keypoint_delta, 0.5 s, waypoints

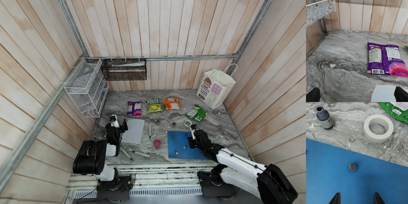R 254 841 374, -16 73 67, 97 -1 23, 42. L -270 786 483, -10 22 97, 99 -5 11, 94. Camera 905, -1 76 64, 100 2 0

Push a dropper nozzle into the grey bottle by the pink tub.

R490500508502497503493498501
